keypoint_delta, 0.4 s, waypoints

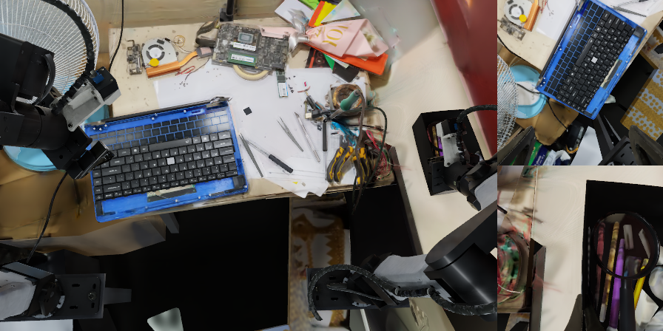R 482 825 282, -4 83 56, 98 -7 18, 2. L -205 635 246, 29 92 27, 68 0 -74, 92. Camera 875, 8 95 30, 100 -9 0

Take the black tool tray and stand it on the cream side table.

R500499501483505492524501499 L500501500502499497496499503
